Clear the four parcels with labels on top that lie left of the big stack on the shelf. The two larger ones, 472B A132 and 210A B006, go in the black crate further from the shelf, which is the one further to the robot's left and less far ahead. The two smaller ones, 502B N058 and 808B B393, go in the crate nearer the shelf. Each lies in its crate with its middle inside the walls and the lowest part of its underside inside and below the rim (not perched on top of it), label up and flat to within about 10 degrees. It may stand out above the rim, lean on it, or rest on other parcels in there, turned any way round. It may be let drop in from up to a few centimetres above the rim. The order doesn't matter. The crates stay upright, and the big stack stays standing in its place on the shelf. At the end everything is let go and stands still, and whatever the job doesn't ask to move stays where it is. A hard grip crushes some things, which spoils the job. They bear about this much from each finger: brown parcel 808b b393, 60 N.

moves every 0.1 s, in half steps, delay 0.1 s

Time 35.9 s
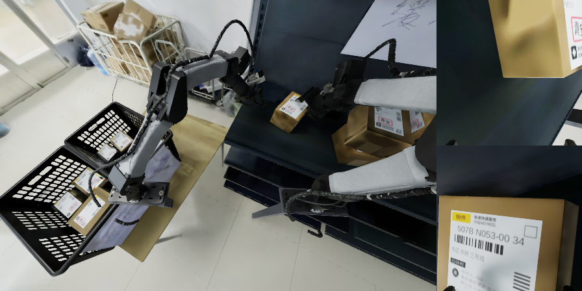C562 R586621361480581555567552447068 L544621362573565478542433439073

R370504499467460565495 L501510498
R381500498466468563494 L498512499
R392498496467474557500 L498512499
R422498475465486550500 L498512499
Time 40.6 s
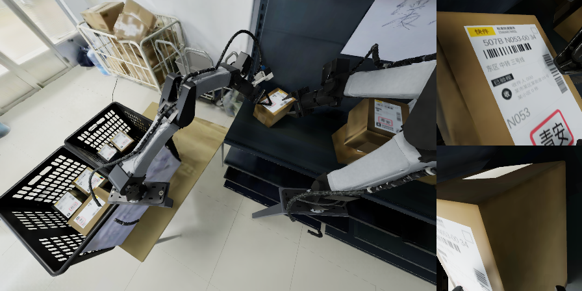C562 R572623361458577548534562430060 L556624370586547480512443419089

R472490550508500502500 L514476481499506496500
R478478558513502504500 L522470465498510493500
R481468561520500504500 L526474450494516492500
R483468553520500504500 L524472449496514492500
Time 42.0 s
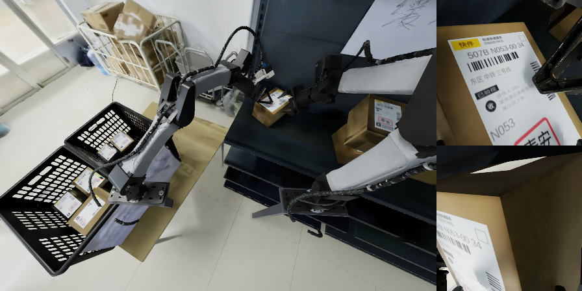C562 R568621364457577547535562430060 L556620370586547480511443418090

R459406529522496503500 L491432434494524492500
R439394521520498502500 L473422426494528492500
R424386514518498503500 L457414417493532489500
R400380504517500507500 L434410408490534491500
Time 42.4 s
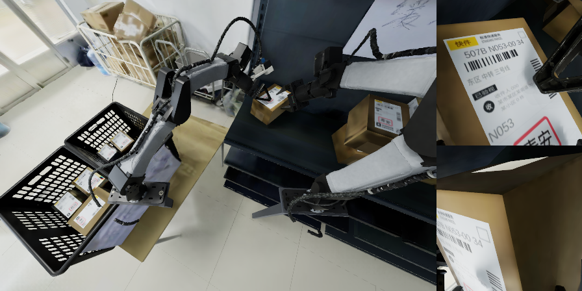C562 R562614362458578546537561430060 L550613368584549478510445417090

R387380500518502510500 L417410403491536489500
R373386498519506512500 L405420397488536490500
R366392498519508512500 L394430396487534489500
R359414508517510514500 L387442398487530489500
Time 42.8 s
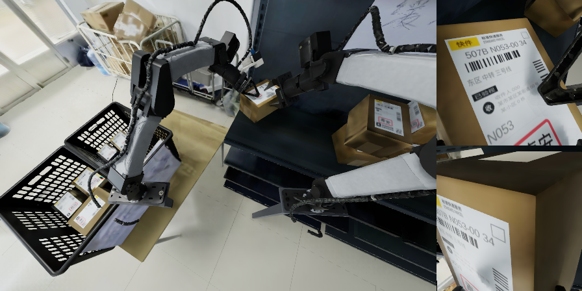C562 R544603356457579544540561431060 L533603362582551473505446416090

R352432518516512516500 L384452401485526489500
R347438527519512519500 L381464406485522489500
R343440533521514519500 L379472410484518491500
R342442536524514522500 L378480414482514490500
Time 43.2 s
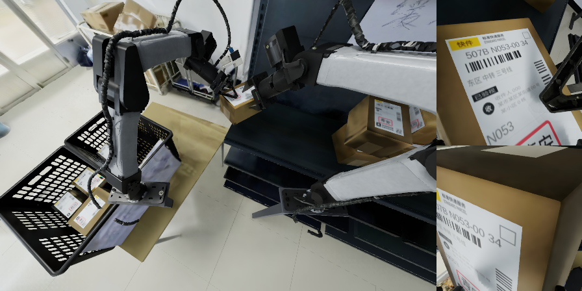C562 R521601349455580540542558430060 L511600356580553470504447415090

R341442538526514523500 L378484416482510490500
R340446542528514524500 L376490419482506492500
R339450544528514525500 L376498421480502492500
R339456546528512525500 L377504424479500493500
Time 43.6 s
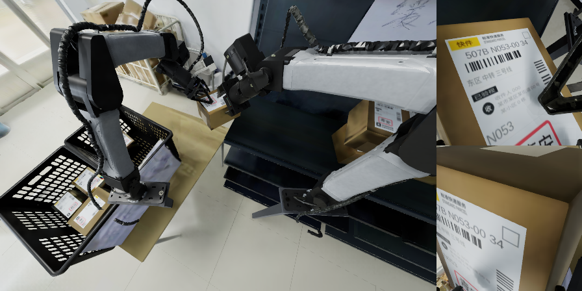C562 R498602345453580538543558432060 L488601352580553473506447415090

R339460546528510525500 L379510424478498495500
R339464546529508528500 L381516425478496497500
R338468543529506528500 L382518423475494499500
R336472541528502530500 L382528421471494497500
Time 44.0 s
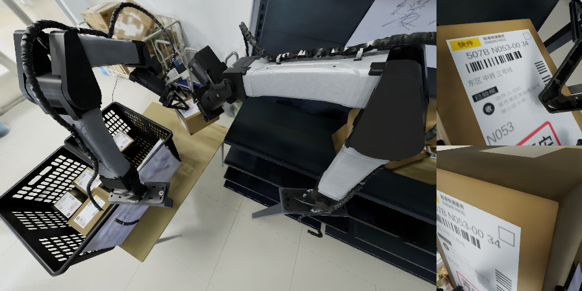C562 R477606343451579538546560434060 L466606349582553480514448416090

R335474538528500530500 L382536421467494498500
R336476535528496532495 L385538420466492496500
R337478531526494531495 L389540419464492493500
R340482528525492533495 L392540422465492491500
